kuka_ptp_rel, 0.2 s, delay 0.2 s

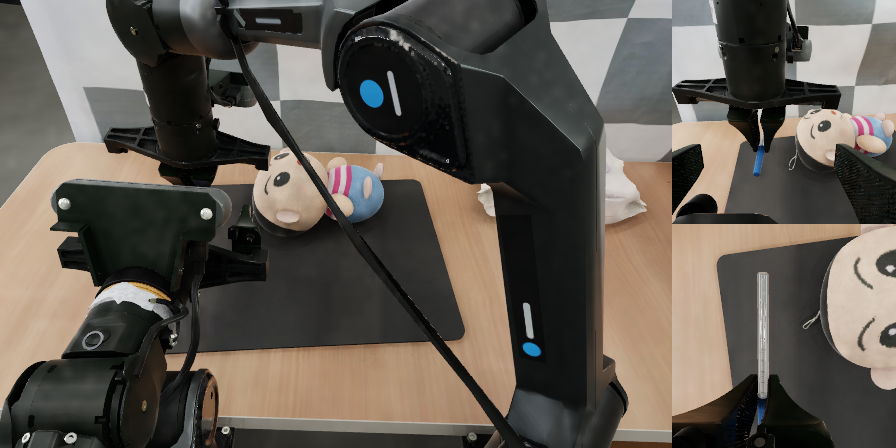R joints 53 115 -94 -2 67 55, 267 182 104, 15 8 -99, -2 -100 -9, 7. L joints 1 -1 0 -2 18 7, 177 160 153, 98 3 -21, 1 -100 -6, 100. Camera -156 11 467, 72 2 -69, 4 -100 1

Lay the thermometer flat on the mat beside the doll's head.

R: PTP_REL {A1 0.33, A2 3.68, A3 -1.17, A4 -0.08, A5 0.24, A6 1.67}
R: GRIP(0.0)
